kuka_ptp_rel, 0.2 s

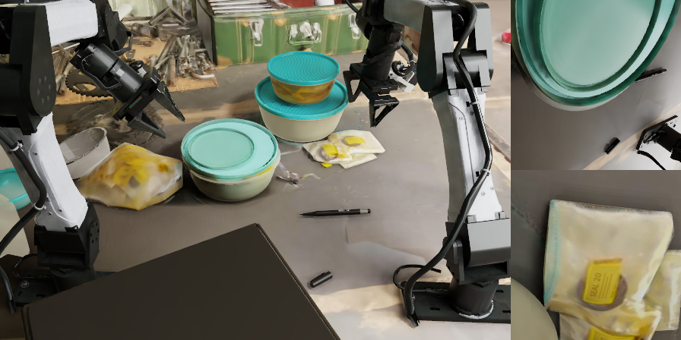R joints 13 130 122 -78 -5 80, 448 -195 99, 6 11 -99, -92 -38 -9, 91. L joints -3 82 68 -72 42 -18, 246 189 174, 3 -66 -75, 23 -72 65, 41. Camera -527 -4 643, 80 4 -59, 5 -100 0

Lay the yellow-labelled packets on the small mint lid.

R: PTP_REL {A1 0.15, A2 -0.19, A3 -0.81, A4 0.08, A5 -0.04, A6 -0.35}
R: GRIP(91.5)
L: PTP_REL {A1 4.50, A2 -4.79, A3 -3.66, A4 -6.78, A5 -0.52, A6 7.53}
L: GRIP(42.5)
